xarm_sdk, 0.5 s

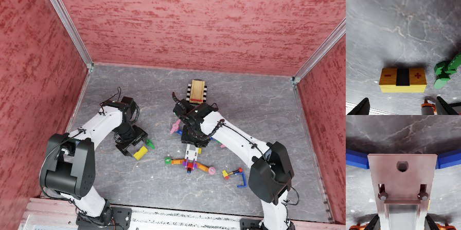R 303 -18 70, 0 -3 -100, -12 -99 3, 48. L 261 216 55, -22 -26 -94, 78 -63 -1, 75. Camera 25 54 827, 47 3 -88, 8 -100 1
right.set_servo_cartesian([302.7, -17.7, 69.7, 178.5, -0.5, -6.9])
right.set_gripper_position(425)
left.set_servo_cartesian([261.5, 216.3, 54.7, -179.4, 20.0, 51.1])
left.set_gripper_position(665)

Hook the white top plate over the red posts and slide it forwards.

right.set_servo_cartesian([288.5, -15.7, 66.9, 178.5, -0.4, -7.2])
right.set_gripper_position(417)
left.set_gripper_position(669)
